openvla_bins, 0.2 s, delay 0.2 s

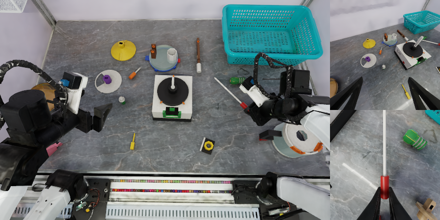R 300 -1 683, -24 1 97, 81 -56 20, 15. L -201 -27 546, 39 -49 78, 89 41 -20, 95. Camera 693, -3 -38 -92

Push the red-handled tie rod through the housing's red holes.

128 127 126 130 125 117 0 128 128 128 128 128 128 255
